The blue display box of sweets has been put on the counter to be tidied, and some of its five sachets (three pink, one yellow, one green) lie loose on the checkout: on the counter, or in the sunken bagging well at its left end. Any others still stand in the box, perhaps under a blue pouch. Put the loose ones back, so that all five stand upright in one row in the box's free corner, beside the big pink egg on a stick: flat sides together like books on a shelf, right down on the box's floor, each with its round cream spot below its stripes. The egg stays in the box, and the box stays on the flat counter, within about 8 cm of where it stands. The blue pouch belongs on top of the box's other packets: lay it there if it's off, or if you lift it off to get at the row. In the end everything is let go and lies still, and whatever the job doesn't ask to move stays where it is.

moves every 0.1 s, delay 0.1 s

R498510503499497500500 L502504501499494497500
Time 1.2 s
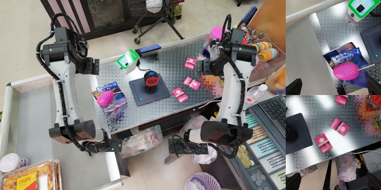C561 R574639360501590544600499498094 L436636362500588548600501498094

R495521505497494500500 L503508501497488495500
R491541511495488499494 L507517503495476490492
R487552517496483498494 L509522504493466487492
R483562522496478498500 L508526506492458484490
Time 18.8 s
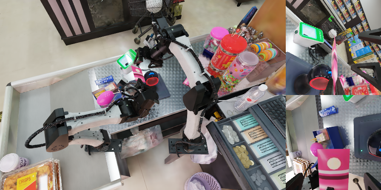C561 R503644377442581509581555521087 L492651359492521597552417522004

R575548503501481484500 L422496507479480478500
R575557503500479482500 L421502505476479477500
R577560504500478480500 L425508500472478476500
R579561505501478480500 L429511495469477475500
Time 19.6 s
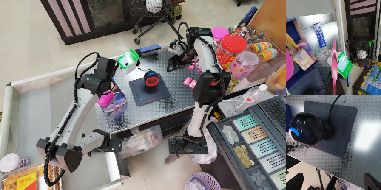C561 R547668386463593503579529554087 L442653364473574561482434573004

R579563510502478479500 L462525487467485468500
R579563510502478479500 L470525488468489467500
R576561509501479479500 L490526490471493469500
R574558509501480480500 L505526490473495471500
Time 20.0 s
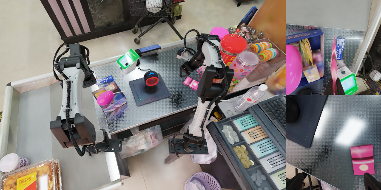C561 R568683391478597505571513570087 L426663365493595531448470580004

R560549506500483483500 L520518489479498479500
R548540501498487486500 L525509490485499486500
R531529497497491490500 L517499489491498494500
R520522493495495493500 L510495489494497498500
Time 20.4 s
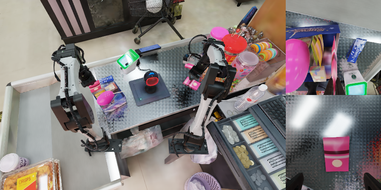C561 R582692396488599508561500579087 L431670365511598517446492583004

R514520490494497495500 L505494491495497500500
R511520488493499496500 L503494491495497500500
R511520488492500496500 L502494491495497501500
R510519487492501497500 L502494491495498501500
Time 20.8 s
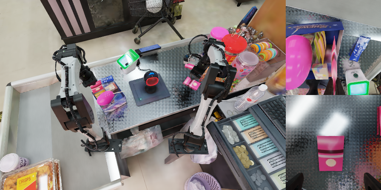C561 R583693397490599509559498581087 L432670365512598517445493583004

R508516489493501497500 L501496492495498501500
R506511491495501498500 L500499492496498501500
R505505494 L499501494497499501500
R503501497 L498501496
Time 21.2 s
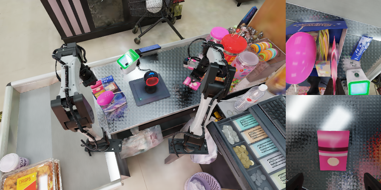C561 R585697394493600503559501581087 L433668363513598514443496582004

L498501499
L498501500
R498499500 L497501500
R498499500 L498500500
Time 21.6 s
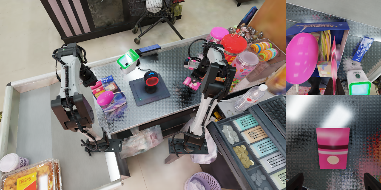C561 R585697394494600503559501581087 L433669363513598513443496582004

hold
hold
hold
hold
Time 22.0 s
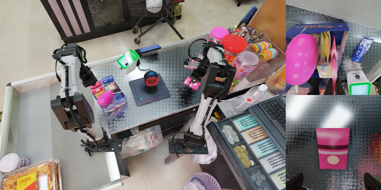C561 R585697394493600503559502580087 L433669363512598513443496582004

hold
R499502500 L503504500
R499505500 L507508499502500500500
R499511501 L509512498503500501500
R500515503 L509514499505499501500
R501520505 L505513504506499501500
R501523506 L501514506506498500500
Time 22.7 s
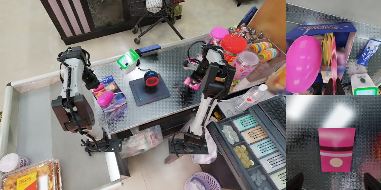C561 R585702392493600501559503580087 L436674361512599511444497583004

R501523507 L499519507504499499500
R501523507 L499522506503499498500
R501519507502500500495 L499523506502499498500
R501516507502500500495 L500524505502499497500
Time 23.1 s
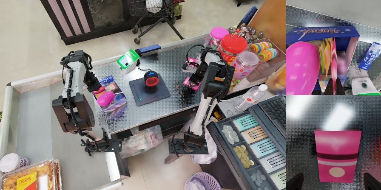C561 R585708392493600501559503580085 L436680361511599511444497583004

R501513507 L500523504501499497500
R501512505 L500523503501499497500
R501511504 L500521503501500497500
R500510504 L500521502500500496500
